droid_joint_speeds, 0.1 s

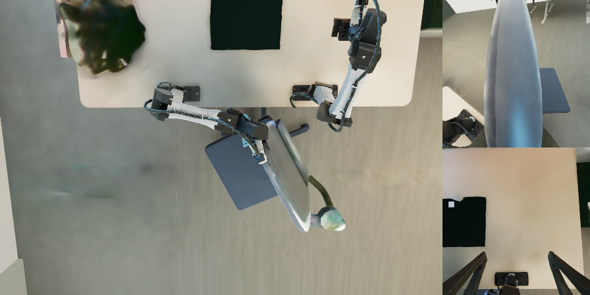R joints -14 76 98 -84 -7 -10, 271 -354 307, 49 1 -87, -2 -100 -2, 93. L joints -105 86 80 -34 33 38, -196 -69 270, -69 -48 -55, -45 87 -19, 28. Camera 131 20 1602, -23 6 -97, -1 -100 -6

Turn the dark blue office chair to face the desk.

[0.00, 0.00, 0.00, 0.00, 0.00, 0.00, 0.00, 0.15, 0.50, 0.62, -0.70, 0.43, 0.75, 1.00]
